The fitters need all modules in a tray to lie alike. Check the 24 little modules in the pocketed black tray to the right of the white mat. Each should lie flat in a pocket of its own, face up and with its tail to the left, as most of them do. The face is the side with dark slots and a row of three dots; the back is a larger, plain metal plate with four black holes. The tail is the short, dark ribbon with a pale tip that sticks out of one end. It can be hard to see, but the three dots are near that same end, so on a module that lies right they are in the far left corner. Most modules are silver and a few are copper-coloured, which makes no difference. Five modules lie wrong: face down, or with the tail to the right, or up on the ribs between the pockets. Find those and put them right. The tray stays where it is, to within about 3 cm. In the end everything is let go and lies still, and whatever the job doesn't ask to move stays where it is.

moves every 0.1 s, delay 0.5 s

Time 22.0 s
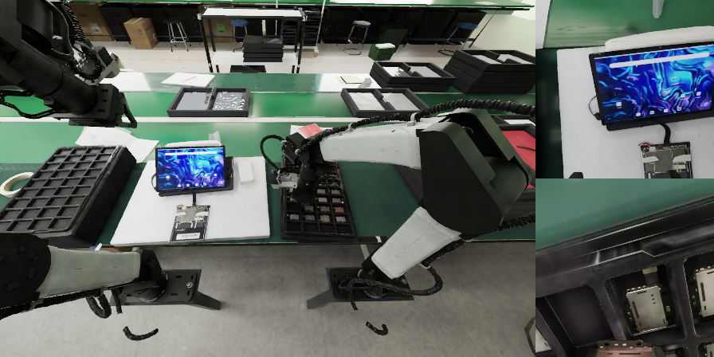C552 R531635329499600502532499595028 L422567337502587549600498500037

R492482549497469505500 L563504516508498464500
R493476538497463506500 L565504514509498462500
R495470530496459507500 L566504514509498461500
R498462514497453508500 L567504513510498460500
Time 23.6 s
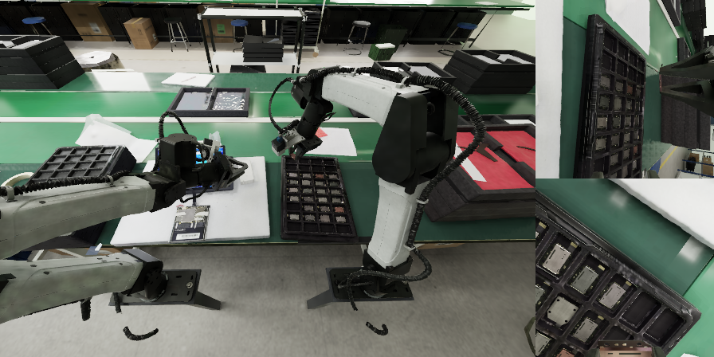C552 R525613359478598498442489581028 L488608341577538552542409505023

R476482480501504504500 L505464505512496484500
R488478490502505504500 L500469504510497489500
R492477493502505504500 L500480502507498493500
R495479494502504504500 L500488500504499495500
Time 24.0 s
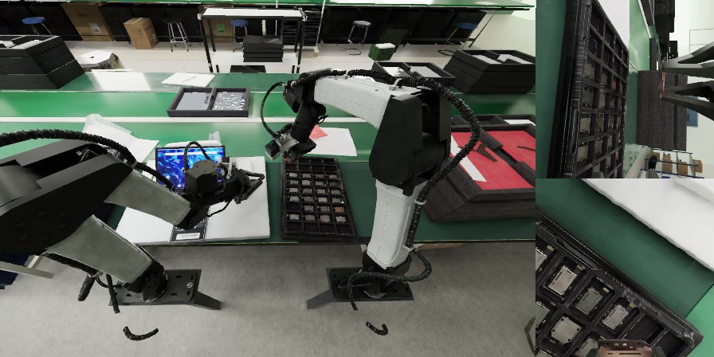C552 R518614354479598494439492579028 L500617340581522554523403505023

R495480494502503504500 L500491500503499496500
R497480496502502504500 L500494499502499497500
R498481496502502504500 L500495499
R498482497502501504500 L501496499
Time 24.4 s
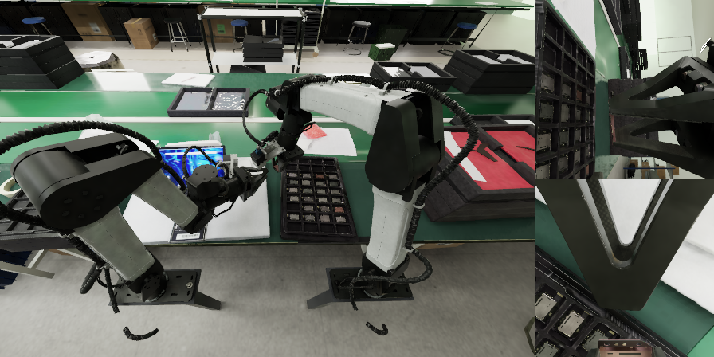C552 R511614348480598492439494579028 L502610341581507558511401496023

R498482497501501504500 L501495499
R498482497502501504500 L501496499
R498482497502501504500 L501496499
R498482497502501504500 L501495499
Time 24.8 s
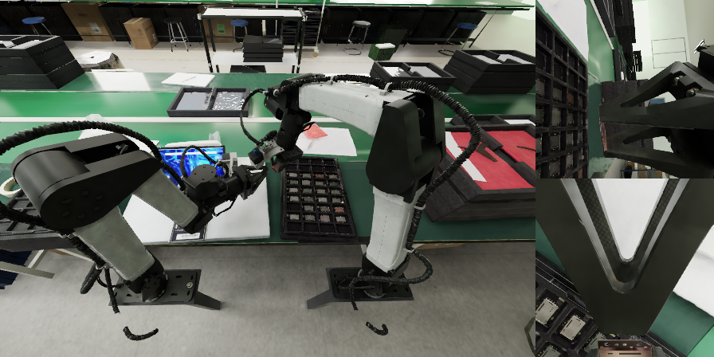C552 R510614347480598493441494580028 L502609341581504558509401495023

R498482497502501504500 L501495499
R498482497501501504500 L501496499
R498484497501501503500 L501496499
R499488497 L501495499
R499492497 L501495499
R499492497 L501495499
R499492497 L501496499
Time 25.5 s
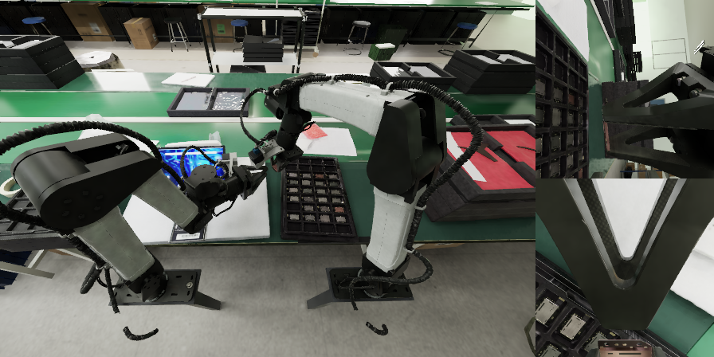C552 R510613347479598493441493580028 L502609342581504559509401495023

R499492497 L501495499
R499492497 L501496499
R499492497 L501497499
R499493497 L501497499
R499494498 L501497499
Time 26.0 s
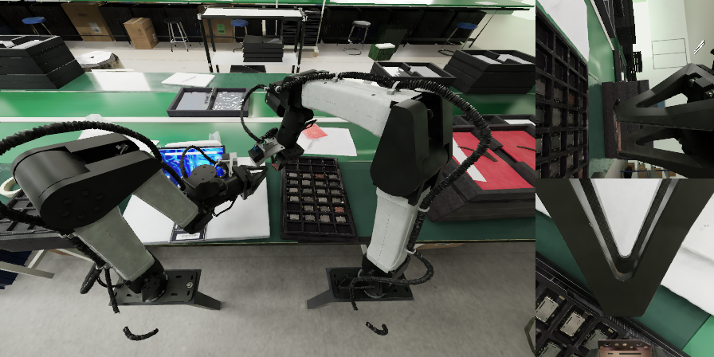C552 R510611347478597495441491580028 L502609342581504559509401495023

R500496498 L500497499
R500498498 L500497499
L500498499
hold
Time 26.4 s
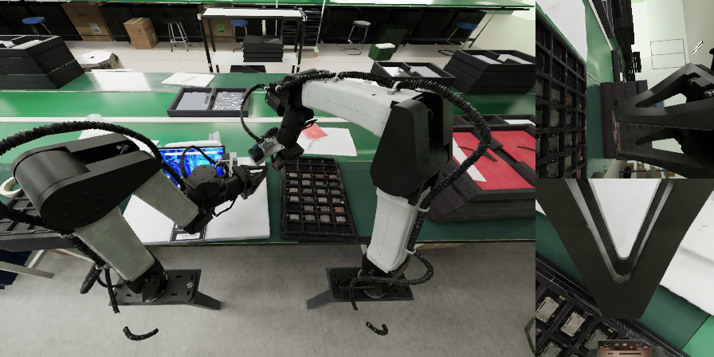C552 R509610347477597495442491581028 L502609341581504559508401495023

hold
R498499497
R495499495
R492499494
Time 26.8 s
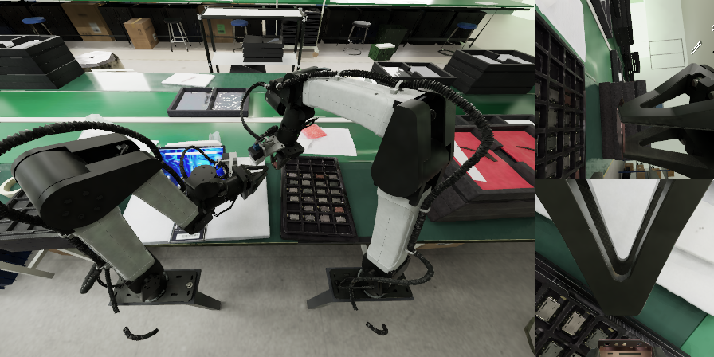C552 R509609347477597495442491581028 L502608341581503559508400494023

R491499493
R490500493
R490500493
R490500493
R490500494
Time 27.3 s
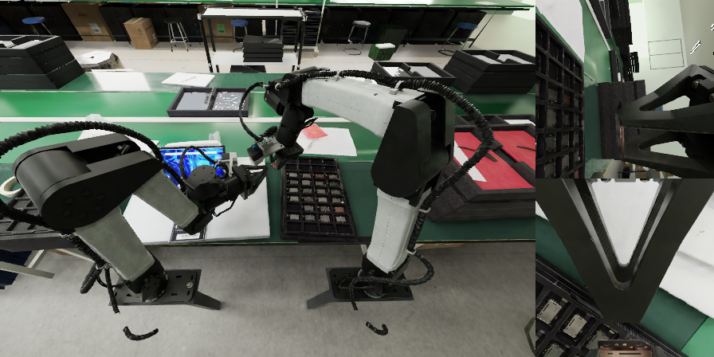C552 R508609346477597494441491581028 L502608341581502559508400494023

R492500496
R494501498
R497501501
R498501502
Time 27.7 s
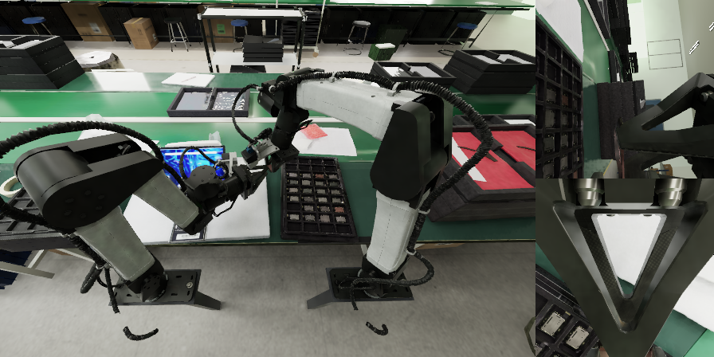C552 R505609343477597493441491580028 L502608341581502559507400493023

R499501503 L500500500500500500477
R499501503 L500500501500500500477
R499501503 L500500501500500500492
R499502503
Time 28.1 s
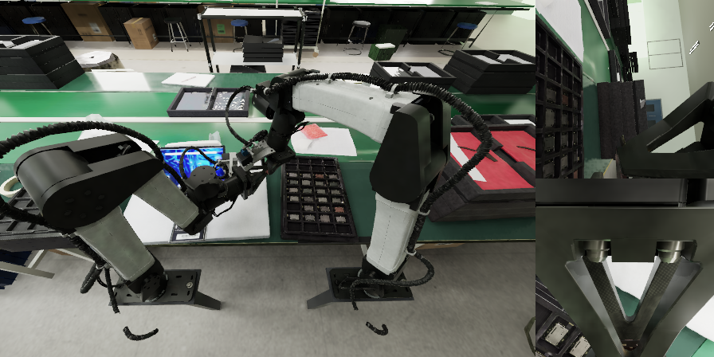C552 R502608340477597493441492580028 L502608341581502559507400494023

R499502503
R499502503
R499502503502500500520
R499502503502500500521
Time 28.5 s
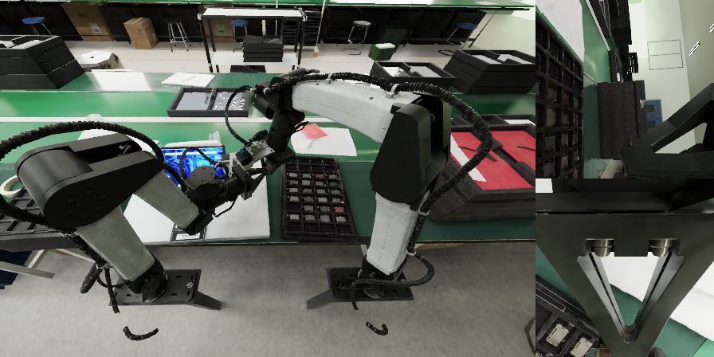C552 R502608340477597493442492581029 L502608341581502559507400494001

R499502503502500500513
R500502503
R500502503
R500503503
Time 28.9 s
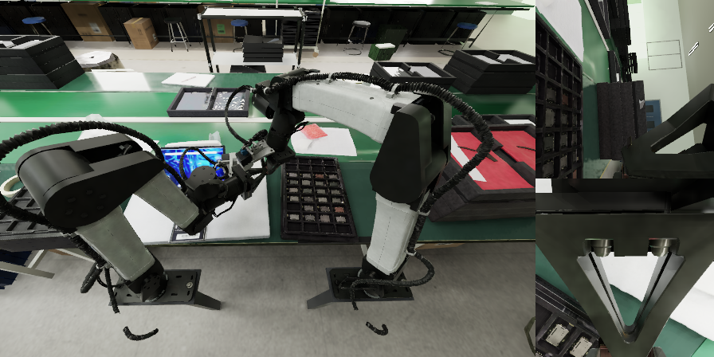C552 R502608340477597493442492581032 L502608341581502559506400494001

R500497503501501499500
R501491502
R501485502499513498500
R503483500496524497500
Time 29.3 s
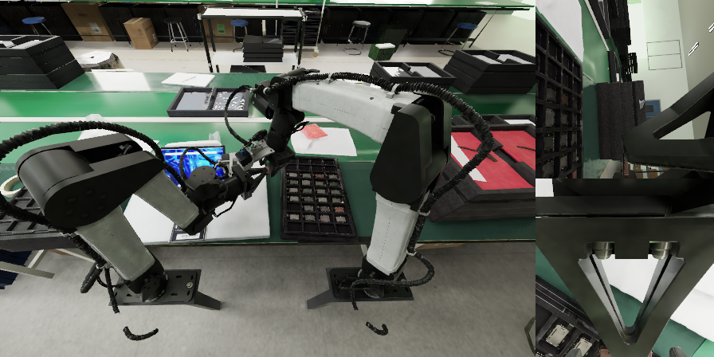C552 R502608340477597493442492581048 L502608341581502559506400494001

R506490499491543494500
R507495499488557493500
R508498501487569492500
R508499502487575492500
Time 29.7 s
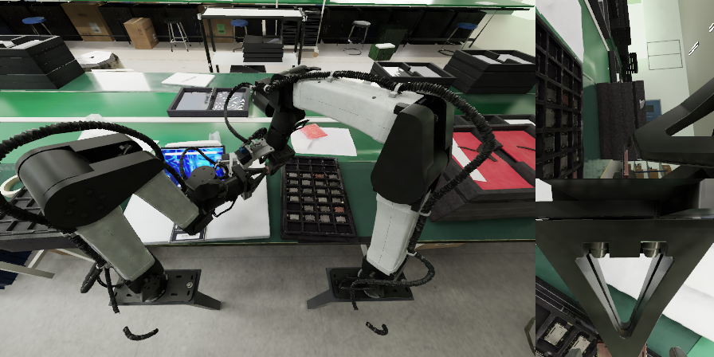C552 R502606341476597495443490581048 L502608341581502559507400494001

R508498504488579492500
R508497505489581493500
R507497506490582494500
R507497506491582494500
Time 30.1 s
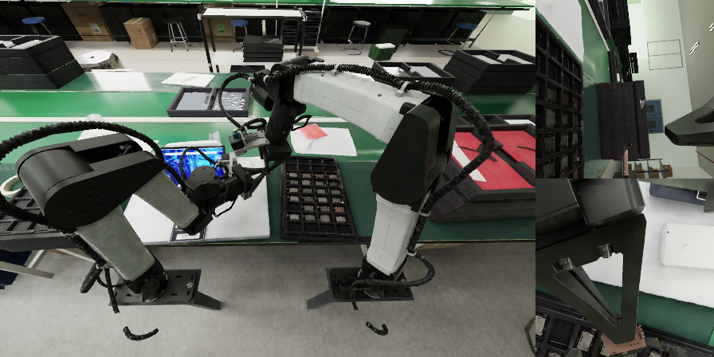C552 R501602340476597496478499597048 L502608341581502559507400494001

R507497507493583495500
R508497507494583495500
R508498507494583496500
R509497508495583497500
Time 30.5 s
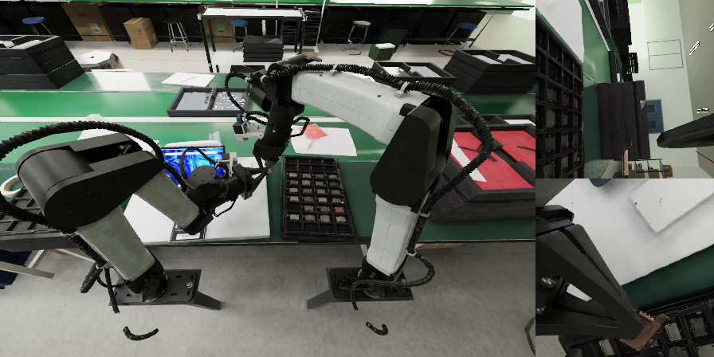C552 R502602340480598497549512586048 L502608341581502559507400494001

R509497508496582498500
R509496508497582498500
R509498508499570498500
R508500508500558498500
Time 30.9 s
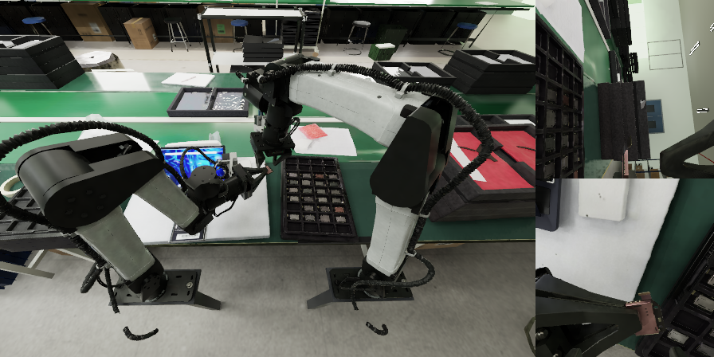C552 R502602340484599500595515526048 L502608341581502559507400494001

R508503508502539497500
R508506508503524496500
R507509508503513496500
R507512508504507496500
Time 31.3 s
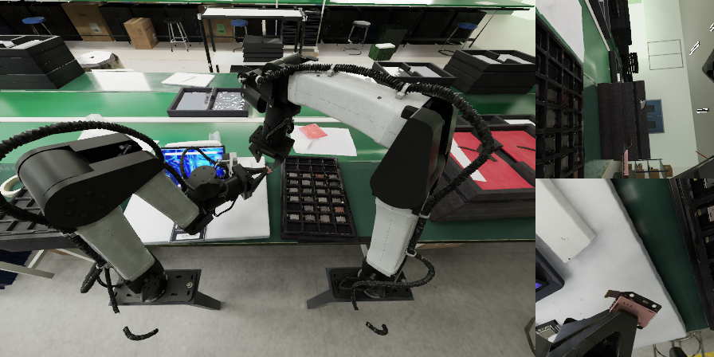C552 R502601340487599503586513451048 L502608341581502559507400494001

R507514509504504496500
R506513509504503496500
R505511510505502496500
R505510510505502496500
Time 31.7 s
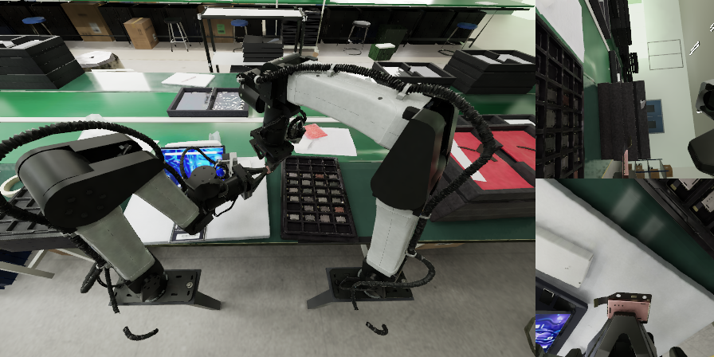C552 R502601340488599505562511422048 L502608341581502559507400494001

R506509509504501496500
R506507509504501496500
R506506508504501496500
R506507508504501496500
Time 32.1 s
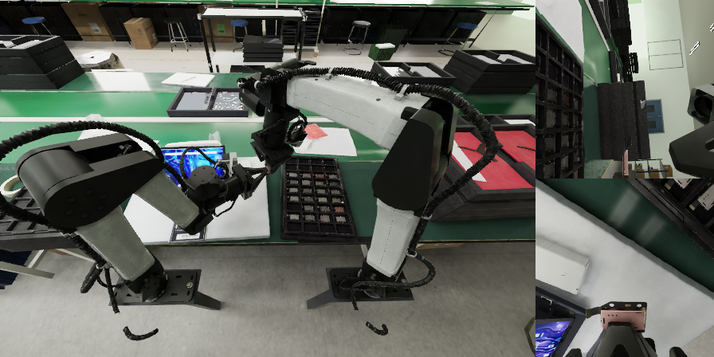C552 R503603340489599505559511420048 L502608341581502559507400494001

R506507508504501496500
R506507508504501496500
R506507508504501496500
R507507508504501496500
